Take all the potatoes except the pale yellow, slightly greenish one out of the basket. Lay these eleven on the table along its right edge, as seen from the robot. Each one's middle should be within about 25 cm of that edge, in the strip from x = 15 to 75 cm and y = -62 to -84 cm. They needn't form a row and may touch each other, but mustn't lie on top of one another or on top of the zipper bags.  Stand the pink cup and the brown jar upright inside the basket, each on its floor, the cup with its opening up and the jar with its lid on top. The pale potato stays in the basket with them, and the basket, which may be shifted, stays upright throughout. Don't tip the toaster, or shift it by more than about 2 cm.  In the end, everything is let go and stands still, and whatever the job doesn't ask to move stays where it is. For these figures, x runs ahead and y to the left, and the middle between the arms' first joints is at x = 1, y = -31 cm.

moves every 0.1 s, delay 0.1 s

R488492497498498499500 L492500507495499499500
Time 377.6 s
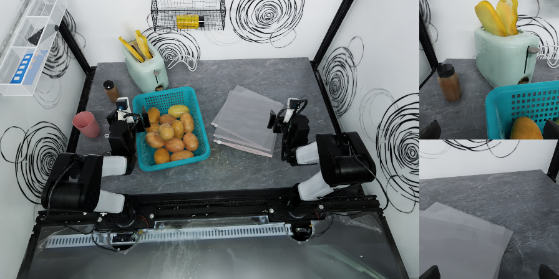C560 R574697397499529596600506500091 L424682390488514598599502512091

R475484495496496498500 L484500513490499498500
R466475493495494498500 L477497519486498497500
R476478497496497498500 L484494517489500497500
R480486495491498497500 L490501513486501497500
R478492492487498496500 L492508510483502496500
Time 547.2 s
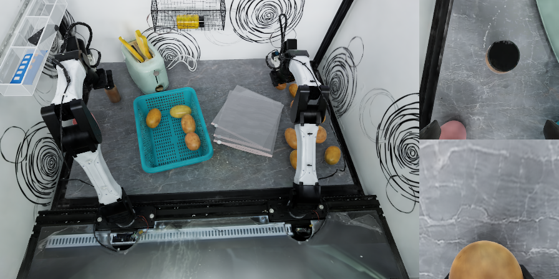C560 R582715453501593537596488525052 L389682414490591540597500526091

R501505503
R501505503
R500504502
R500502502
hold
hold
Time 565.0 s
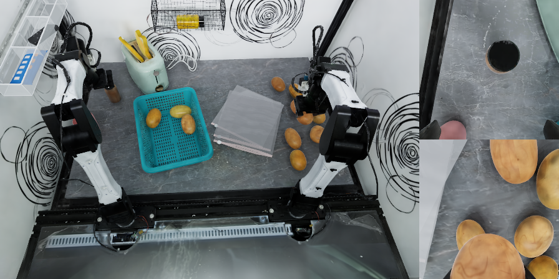C560 R595693388504600509600496505054 L389682414490591540597500526091

R516521511502498505490
R511525511503498505490
R508527509502498505490
R503530506501499505490
R499527506502498505490
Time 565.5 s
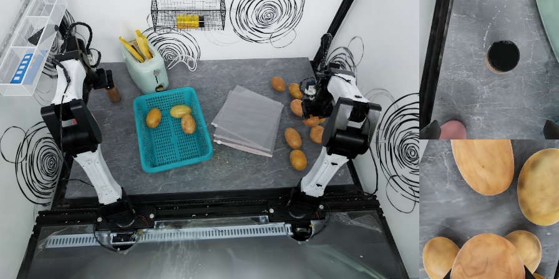C560 R602702390503600508600497504054 L389682414490591540597500526091

R495524506502498505490
R495521506503498505490
R495518506503499505490
R495515505502499505490
R495513505502499505490
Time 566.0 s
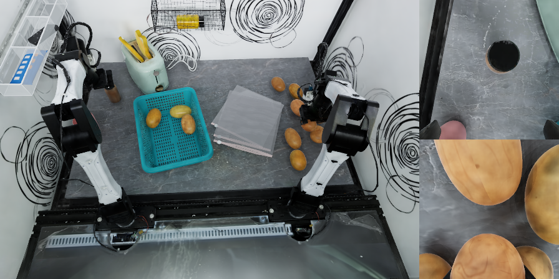C560 R603709391503600509600497505054 L389682414490591540597500526091

R495513504502499505490
R495513502501500505490
R494513502501500505490
R494511502501500505490
R494509500500500505490
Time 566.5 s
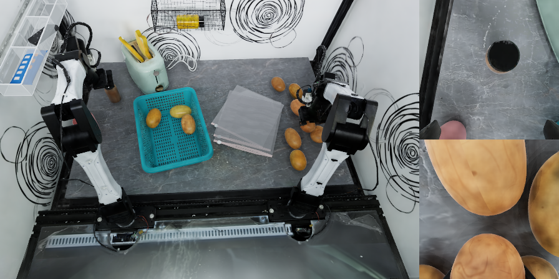C560 R603713392503599510600497506054 L389682414490591540597500526091

R494506501500500505490
R494505501500500505490
R494505501500500505490
R494504501500500504490
R495503501500500504490
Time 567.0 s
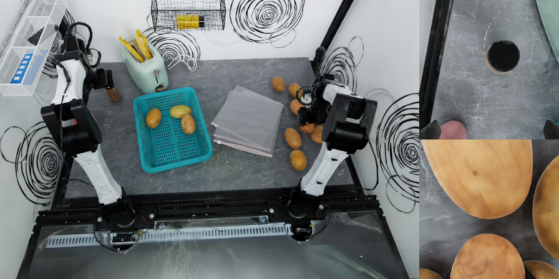C560 R602714391501600509600499506054 L389682414490591540597500526091

R497501501
R498500501
hold
hold
hold
